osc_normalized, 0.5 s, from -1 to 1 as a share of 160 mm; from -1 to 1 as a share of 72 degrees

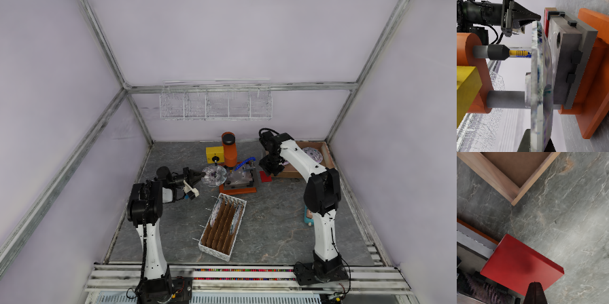R 409 -179 115, 5 3 -100, -82 -57 -6, 0. L 445 143 116, 18 -98 0, -2 0 -100, 6. Camera -93 58 882, 66 -5 -75, -10 -99 -2

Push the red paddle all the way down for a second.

[0.000, 0.002, -0.006, 0.000, -0.001, -0.001, 1.00, 0.003, 0.003, -0.002, 0.000, 0.000, 0.000, 1.00]
